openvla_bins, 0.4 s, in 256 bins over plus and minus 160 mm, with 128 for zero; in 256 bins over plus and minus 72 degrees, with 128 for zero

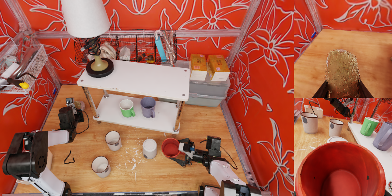R 130 249 808, -91 -12 40, 29 -86 42, 79. L -412 70 971, -23 -42 88, 97 -13 19, 43. Camera 882, -1 -64 -76

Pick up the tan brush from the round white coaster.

126 112 125 138 135 127 183 141 134 93 119 135 136 89
